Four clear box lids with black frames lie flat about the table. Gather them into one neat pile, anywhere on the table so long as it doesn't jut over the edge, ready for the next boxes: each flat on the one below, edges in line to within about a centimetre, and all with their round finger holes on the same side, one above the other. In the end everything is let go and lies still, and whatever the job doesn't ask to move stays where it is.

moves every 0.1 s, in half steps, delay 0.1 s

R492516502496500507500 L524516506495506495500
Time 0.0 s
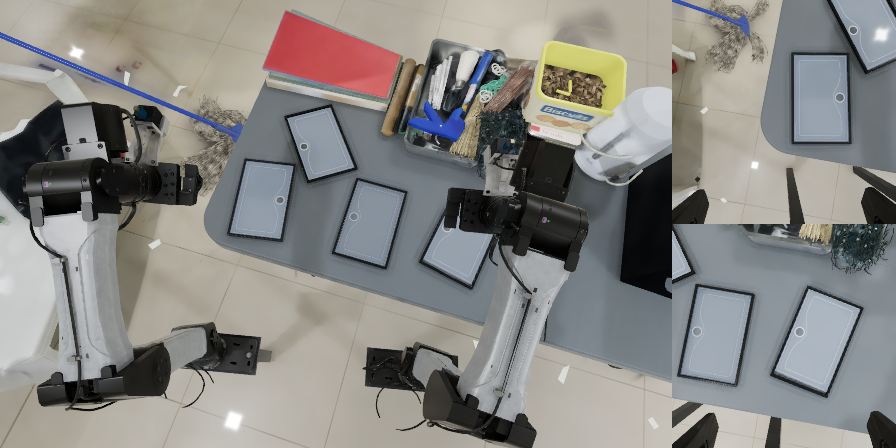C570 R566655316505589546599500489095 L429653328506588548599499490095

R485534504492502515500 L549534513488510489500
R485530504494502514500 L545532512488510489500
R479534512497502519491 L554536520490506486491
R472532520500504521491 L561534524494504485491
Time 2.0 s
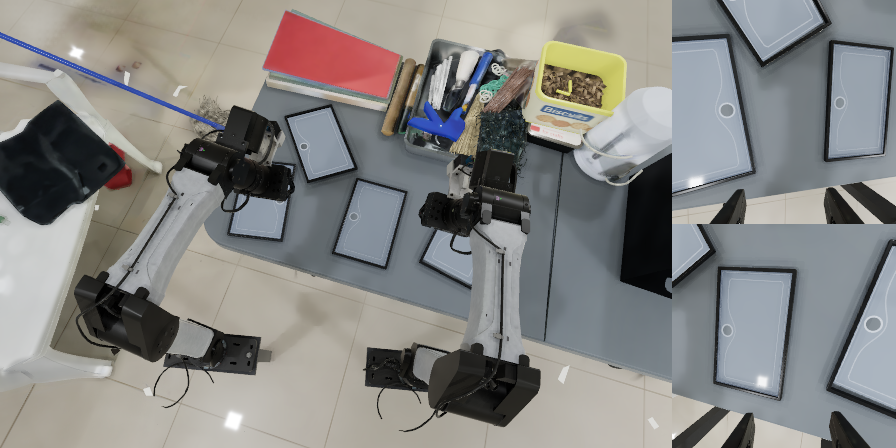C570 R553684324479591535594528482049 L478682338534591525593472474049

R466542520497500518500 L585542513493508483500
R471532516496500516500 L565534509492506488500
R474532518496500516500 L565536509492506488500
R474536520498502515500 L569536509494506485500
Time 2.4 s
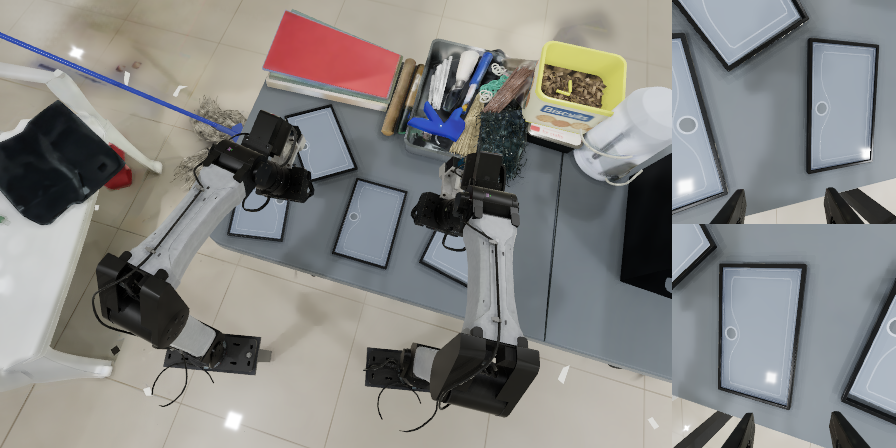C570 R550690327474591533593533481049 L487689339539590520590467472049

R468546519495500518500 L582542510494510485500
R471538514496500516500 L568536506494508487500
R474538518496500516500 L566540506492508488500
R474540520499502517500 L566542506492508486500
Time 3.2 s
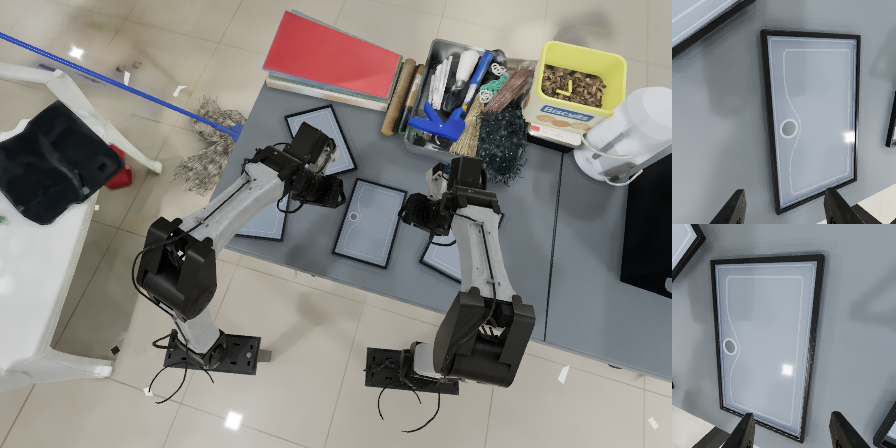C570 R546704331466589530589541479049 L504702340547588510585458467049

R477560513495500518500 L558560500492512488500
R478550510494500516500 L550558494491512490500
R483544505495500512500 L534554495492508494500
R488536501496498509500 L518544497495506495500
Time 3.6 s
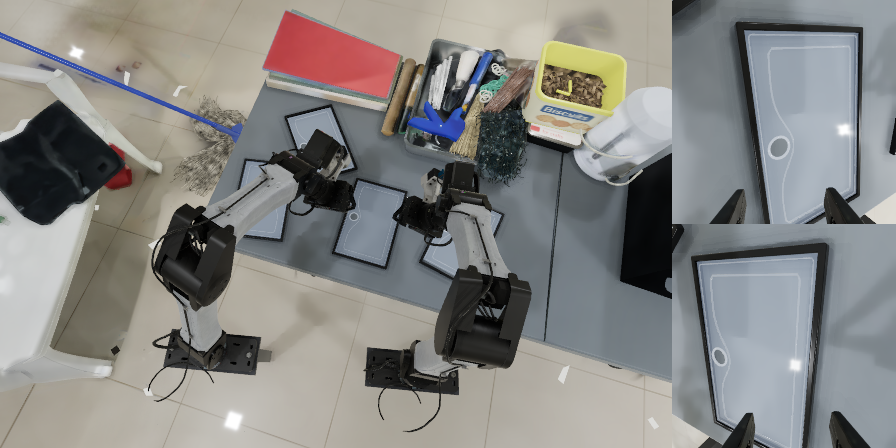C570 R544713332461588527586545477049 L510711340550587505582455465049

R488536495494498508500 L510542497495504497500
R490530493494498508500 L507536496493504498500
R490526493493498506500 L507534494495504497500
R490522493495498505500 L507530494
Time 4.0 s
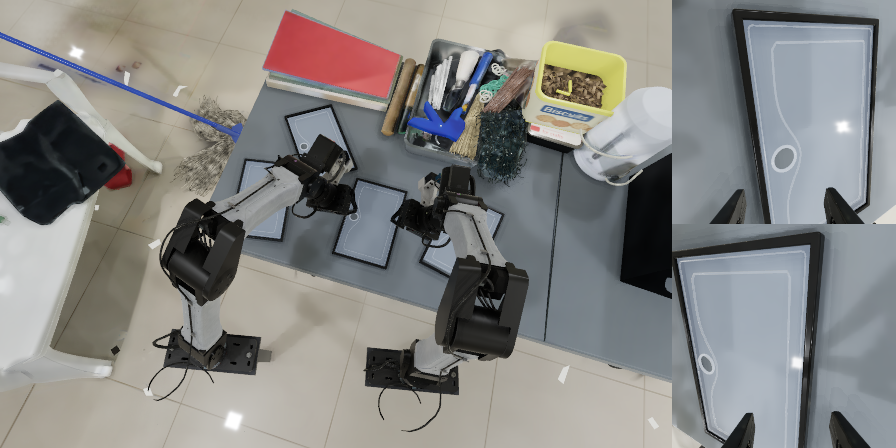C570 R544718332460588525586546476049 L511716340550587503582454466049

R490522493495498505500 L505530495496504499500
R489524491495498504500 L505528495
R489522491495498504500 L505528495
R484518494495498504500 L510522493
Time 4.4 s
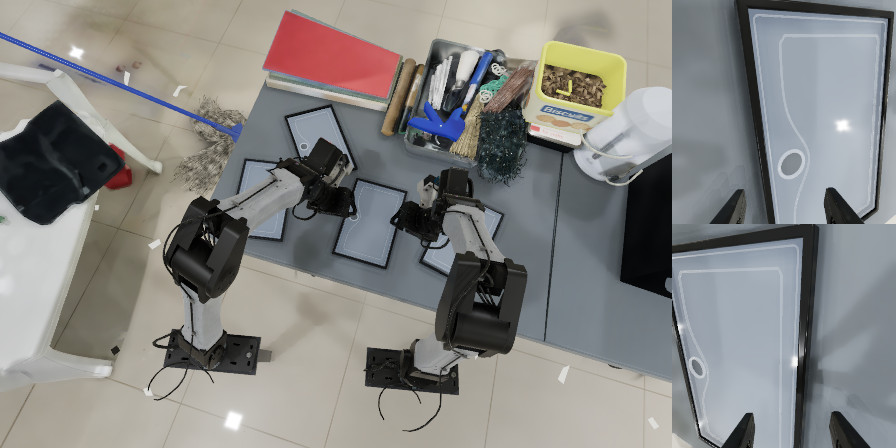C570 R544720332460588525586546476049 L511719340550587502582454466049

R480516495495498504500 L514520492
R482512495495498504500 L514518492
R488510493495500504500 L512516490
R492508492495500504500 L508514492
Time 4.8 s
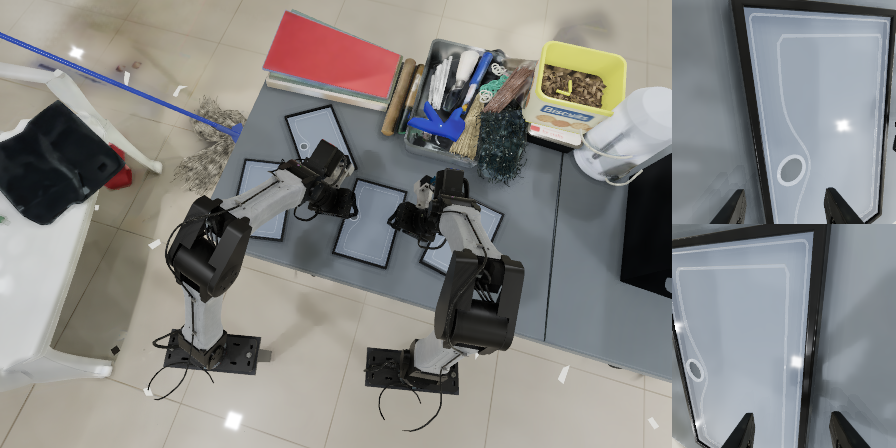C570 R542721332460588525586546477049 L512720339550587502582454465049

R492508492495500504500 L504512493
R493508491495500504500 L504514493
R491508490495500504500 L504514493
R493506491495500504500 L504512493
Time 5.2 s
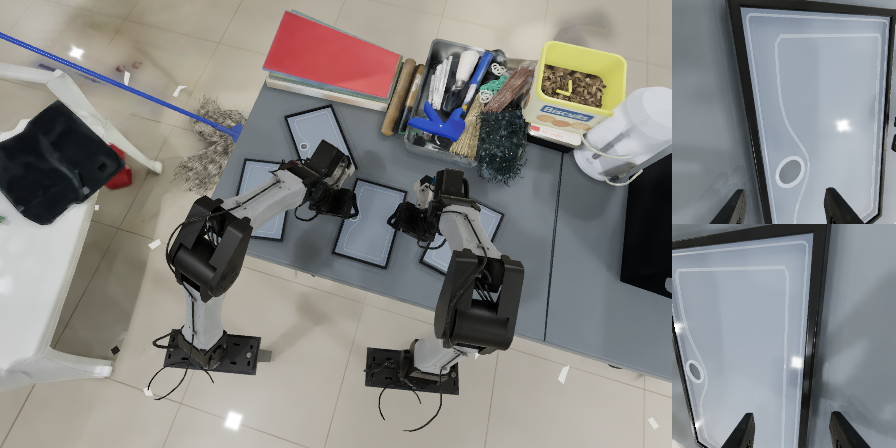C570 R542722332460588524586546476049 L512721339550587502582454465049

R494504493 L504508493
R495500495 L503502495
R495498497
R497498497
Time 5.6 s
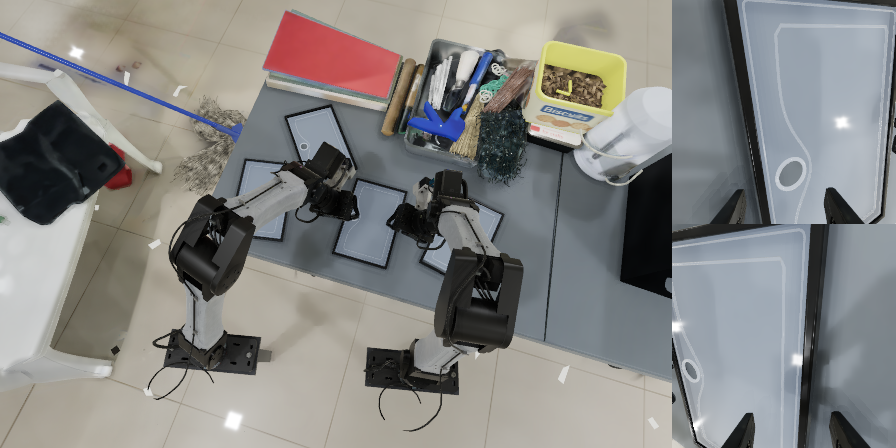C570 R542722332459588523585546476049 L512722338550586501581453465049

hold
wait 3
R498506499498500501500 L500508500501498502500
R495512497 L498516501
R489512499 L504516499
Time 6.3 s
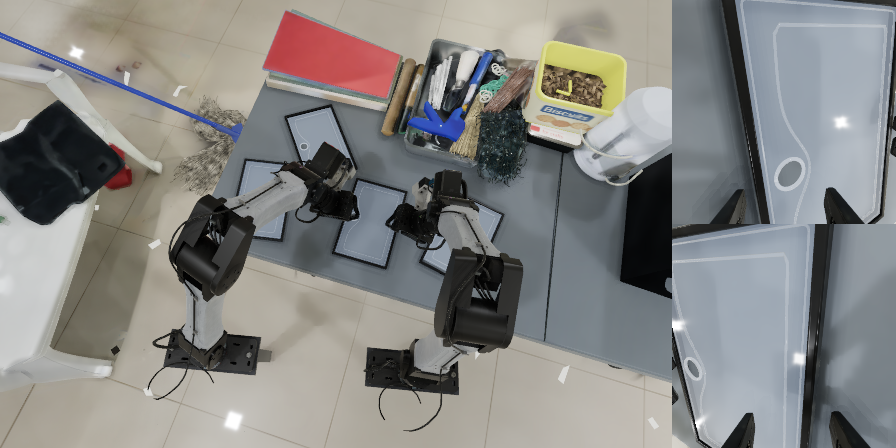C570 R541723331458588523585547476049 L512722338550586500581453465049

R485512500498500499500 L510514497
R481514497496498501500 L513512494499500502500
R478514496 L514514490
R482512497497498503500 L513512488496502501500
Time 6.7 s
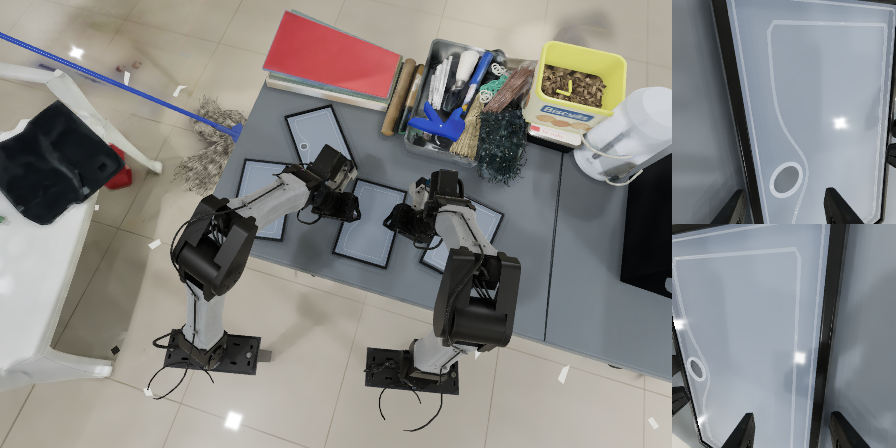C570 R539723332458588522585547476049 L514723338551586501581452465049

R481510497497498505500 L517510487496504499500
R478504502500496508500 L524500489499504496500
R473498508503494510500 L531490491500506492500
R470480502503494512500 L532472487499508490500
R466462499502494514500 L534452482497510490500
R466442499499496513500 L533436476497512490500
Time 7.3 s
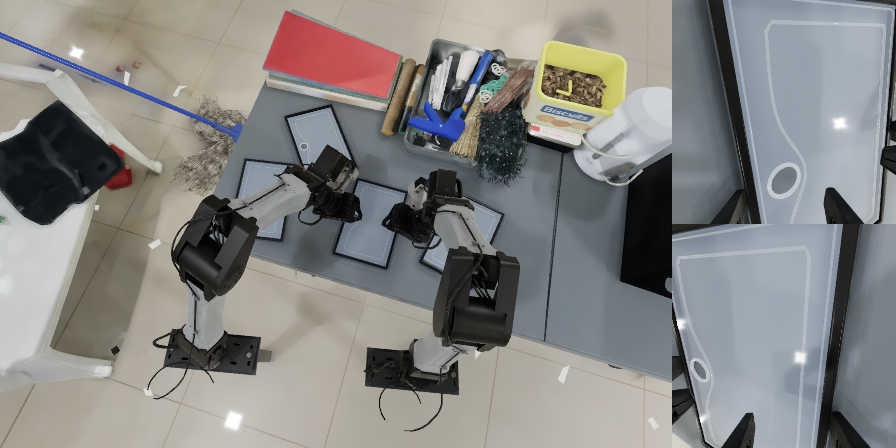C570 R539723331458588522585547475049 L514722337551586500581452466049

R470424504501500512500 L532418474497516488500
R474414518511510509500 L532418474498526486500
R480414526519520507500 L535418476499536484500
R480426526523532506500 L537426475499546482500
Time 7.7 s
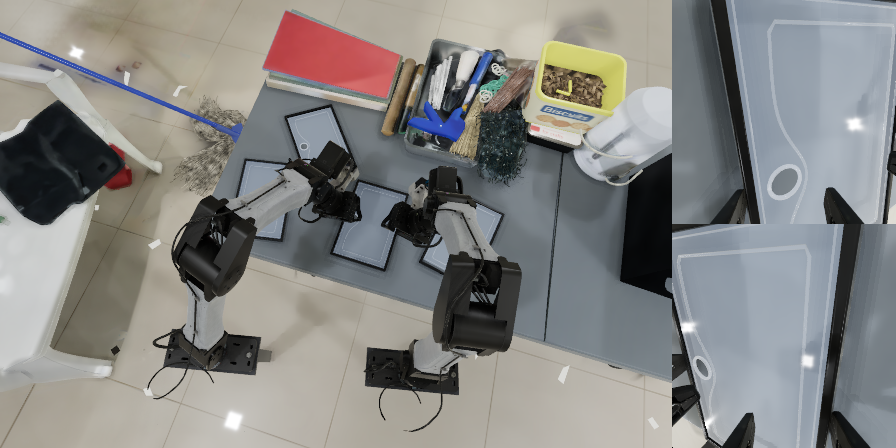C570 R538716329458588520583546469049 L514718336548588496581454463049

R482438524523540508500 L537438471497554482500
R481454520523544508500 L540462466493558481500
R482460526527546507500 L541478461491560482500
R482476530529542508500 L542498465491556482500
